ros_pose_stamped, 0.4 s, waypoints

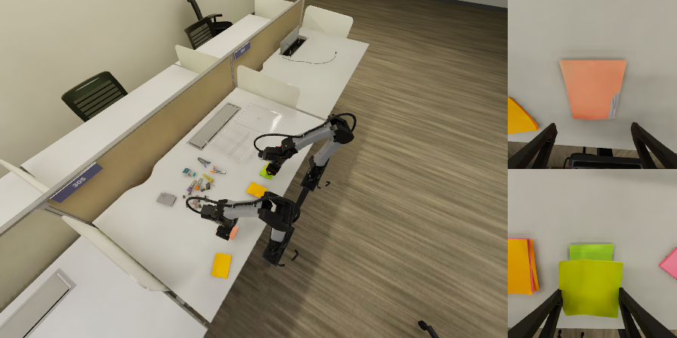R 227 -103 62, 30 0 -95, 4 -100 1, 72. L 239 307 47, -3 0 -100, 16 -99 0, 92. Camera -5 473 1016, 28 -46 -84, -85 -52 0
right_pose: {position: {x: 0.2267, y: -0.1028, z: 0.0622}, orientation: {x: 0.988, y: 0.020, z: 0.151, w: 0.003}}
right_gripper: {position: 0.0717}
left_pose: {position: {x: 0.2388, y: 0.3067, z: 0.0469}, orientation: {x: -0.997, y: -0.078, z: 0.013, w: 0.001}}
left_gripper: {position: 0.0923}

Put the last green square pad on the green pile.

right_pose: {position: {x: 0.2405, y: -0.1036, z: 0.0485}, orientation: {x: 0.988, y: 0.024, z: 0.155, w: 0.000}}
right_gripper: {position: 0.0605}
left_pose: {position: {x: 0.2813, y: 0.3127, z: 0.0349}, orientation: {x: -0.997, y: -0.081, z: -0.001, w: -0.001}}
left_gripper: {position: 0.0930}
